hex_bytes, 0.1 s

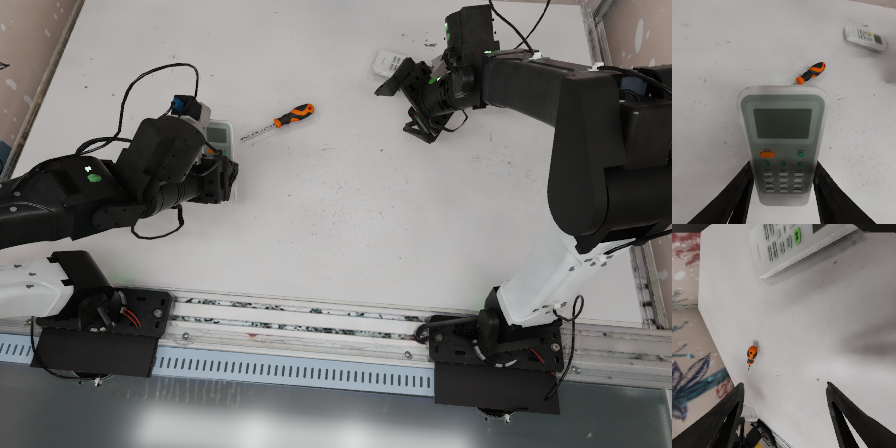R 103 625 484, -54 76 36, 63 65 -41, 81. L -192 615 359, 27 73 63, 96 -17 -21, 55. Camera 700, 0 92 39, 100 0 0

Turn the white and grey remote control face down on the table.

78C7B18047F675889123C81E8418177868448C890D
